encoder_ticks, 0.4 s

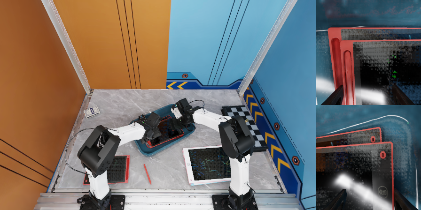R joints 28 119 84 -31 -10 11, 407 -54 34, 26 33 -91, 36 -90 -23, 71. L joints -36 105 63 -25 -10 -58, 345 93 32, 41 -8 -91, 36 -90 24, 74. Camera -126 54 875, 64 0 -77, 0 -100 0
2368,3399,3005,1693,1934,2171,71,1643,3239,2766,1760,1934,1383,74

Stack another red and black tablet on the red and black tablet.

2369,3399,3005,1692,1918,2170,70,1648,3234,2769,1793,1965,1387,73
